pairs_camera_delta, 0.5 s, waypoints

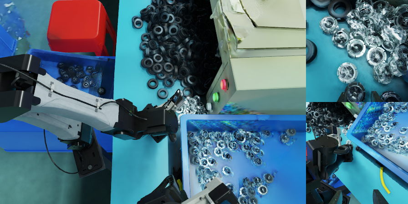R 43 165 445, 22 -33 92, 57 81 15, 39. L 40 57 748, 46 -5 89, 64 71 -29, 30. Camera 744, 0 -38 -92

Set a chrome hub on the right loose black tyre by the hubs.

R: position x=+0 y=+0 z=+0 grip=+1 | L: position x=-3 y=+2 z=+11 rotation rx=-0.9 ry=-1.3 rz=+0.3 grip=-1
